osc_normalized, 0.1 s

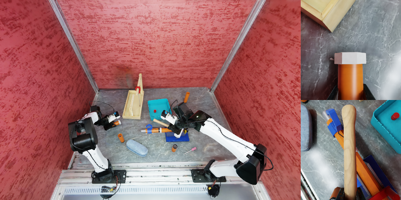R 239 -73 194, 26 42 -87, 86 -51 1, 15. L 352 339 25, 28 -43 -86, -86 -51 -3, 28. Camera -116 51 888, 64 0 -77, -1 -100 0

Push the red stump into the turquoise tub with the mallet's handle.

[0.001, -0.004, -0.001, -0.005, -0.001, -0.006, 1.00, 0.000, 0.000, 0.000, -0.006, -0.001, 0.000, -0.01]
